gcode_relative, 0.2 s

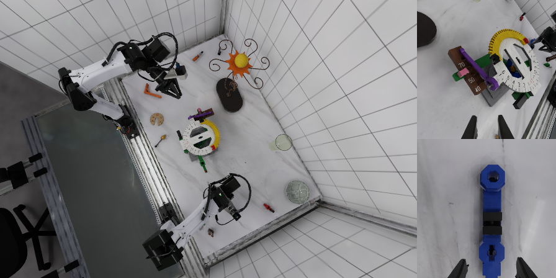R 295 -313 66, 8 -34 -94, -97 -25 1, 49. L 323 210 241, 31 -73 -61, -58 -65 48, 21. Camera 297 -149 976, 8 16 -98, 89 -45 0

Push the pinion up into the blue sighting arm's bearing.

T1 G91 G1 X0.1 Y-1.5 Z-6.8 A0.7 B1.0 C1.0 S49.5
T2 G91 G1 X0.0 Y0.0 Z0.0 A0.0 B0.0 C0.0 S20.2
